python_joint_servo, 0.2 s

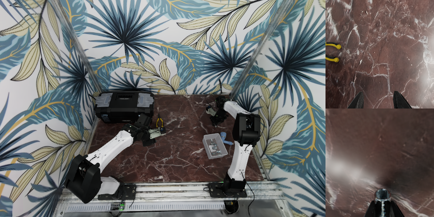R joints -4 125 97 -60 0 -30, 418 -337 31, 0 0 -100, 44 -90 -1, 16. L joints -30 80 56 -40 14 47, 263 105 133, 24 -43 -87, -97 -20 -17, 38. Camera -91 64 896, 61 -2 -79, -2 -100 1
right.servo_j([-0.074, 2.184, 1.687, -1.045, -0.001, -0.525])
right.gripper.move(0.016)
left.servo_j([-0.522, 1.389, 0.984, -0.696, 0.247, 0.814])
left.gripper.move(0.038)

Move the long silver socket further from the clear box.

right.servo_j([-0.156, 2.244, 1.857, -1.152, -0.004, -0.454])
right.gripper.move(0.000)
left.gripper.move(0.037)
